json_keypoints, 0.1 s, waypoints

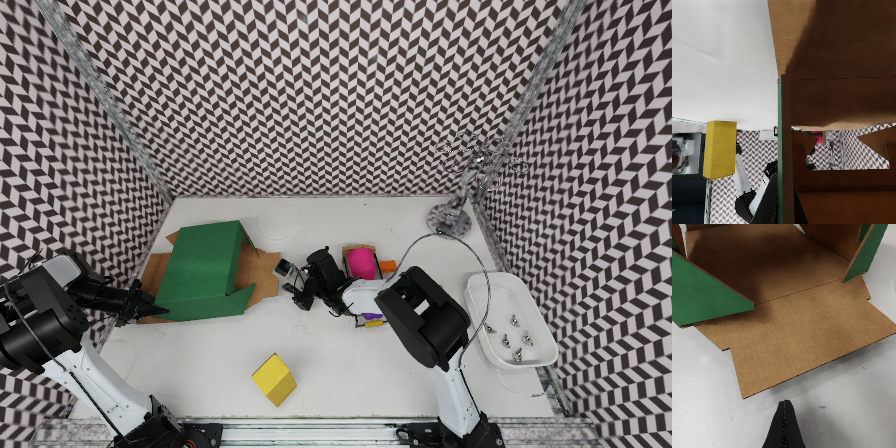R 352 92 33, 28 79 -54, 95 -32 1, 0. L 267 388 82, 5 -81 -59, 100 4 2, 4. Camera -42 -53 797, 64 0 -77, 0 -100 -1
{"right": {"points": [318.3, -2.9, 98.5, 342.2, 95.4, 33.1, 361.1, 88.9, 33.4]}, "left": {"points": [261.4, 484.9, 152.8, 279.0, 388.7, 82.2, 255.3, 387.6, 81.7]}}

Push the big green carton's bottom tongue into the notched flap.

{"right": {"points": [319.2, 24.3, 95.2, 344.9, 121.7, 29.3, 363.7, 114.8, 29.3]}, "left": {"points": [260.8, 484.2, 147.3, 276.8, 384.3, 82.0, 256.9, 383.3, 81.7]}}
